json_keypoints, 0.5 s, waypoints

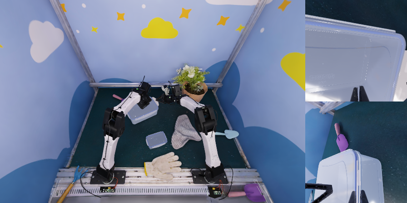R 530 0 103, 29 82 -49, 31 -56 -77, 1. L 480 87 103, 36 -17 -92, 54 -77 35, 0. Camera -124 52 876, 64 -1 -77, 0 -100 1
{"right": {"points": [494.8, -98.9, 161.2, 526.5, 6.0, 111.1, 533.1, -6.1, 94.6]}, "left": {"points": [436.6, 107.2, 212.7, 485.0, 79.6, 106.0, 474.3, 95.0, 99.0]}}

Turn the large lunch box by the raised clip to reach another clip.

{"right": {"points": [423.5, -97.5, 151.0, 482.0, -6.1, 98.9, 484.4, -18.6, 83.5]}, "left": {"points": [430.1, 115.5, 244.0, 473.2, 90.7, 134.3, 462.2, 106.2, 128.3]}}
